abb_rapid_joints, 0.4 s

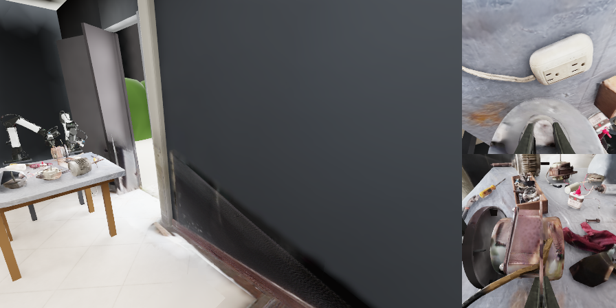R joints 70 91 52 -19 61 55, 252 36 147, 91 -5 -41, -6 -100 -1, 3. L joints -4 92 66 -48 15 -90, 336 159 105, 24 -28 -93, 96 -8 28, 20. Camera 3022 -439 709, -62 73 -28, 76 65 0
T_ROB_R: MoveAbsJ [70.1,91.1,52.0,-18.7,61.1,55.0], vmax, fine, tool0;
T_ROB_R: g_MoveTo 3.5;
T_ROB_L: MoveAbsJ [-4.3,92.0,66.3,-48.4,15.1,-89.7], vmax, fine, tool0;
T_ROB_L: g_MoveTo 20.0;

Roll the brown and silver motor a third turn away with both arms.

T_ROB_R: MoveAbsJ [59.8,88.1,66.8,-40.9,38.1,50.9], vmax, fine, tool0;
T_ROB_R: g_MoveTo 0.0;
T_ROB_L: MoveAbsJ [-5.2,100.4,79.1,-64.7,15.4,-93.9], vmax, fine, tool0;
T_ROB_L: g_MoveTo 9.2;
